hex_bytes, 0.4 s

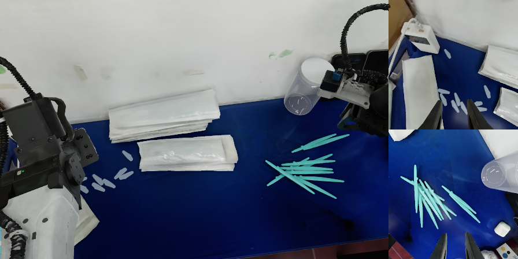R 323 499 288, -22 96 19, 46 -7 89, 23. L -259 502 225, -35 78 53, 86 4 51, 31. Camera 670, 0 88 47, 100 0 0

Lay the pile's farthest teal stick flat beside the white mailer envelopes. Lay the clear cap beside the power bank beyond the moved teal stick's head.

7F681E98D8BC7BA5CFC3A7C97EF9FB879872770AEA
